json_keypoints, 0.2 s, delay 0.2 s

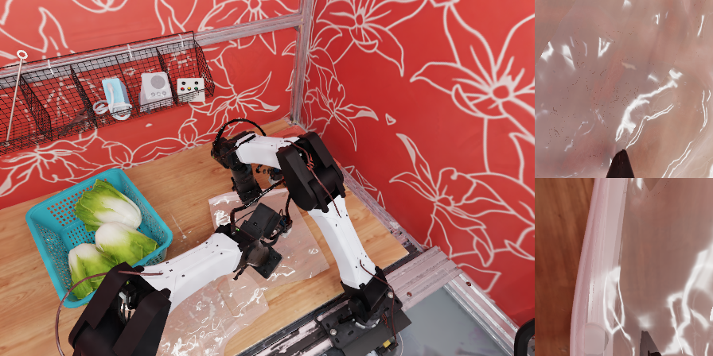R 422 -218 17, 1 -17 -99, -100 6 -2, 25. L 222 -170 18, 14 -38 -91, -94 -34 0, 0. Camera -88 2 742, 59 -32 -75, -47 -88 1
{"right": {"points": [420.3, -198.2, 134.9, 444.2, -219.4, 17.0, 398.8, -216.8, 16.1]}, "left": {"points": [204.9, -124.0, 127.3, 212.4, -173.2, 17.7, 231.2, -166.3, 17.7]}}

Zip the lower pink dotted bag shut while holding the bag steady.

{"right": {"points": [421.6, -245.0, 150.3, 454.4, -221.2, 35.1, 409.2, -220.1, 31.4]}, "left": {"points": [203.9, -120.1, 117.1, 209.5, -163.7, 5.0, 228.2, -156.7, 5.0]}}
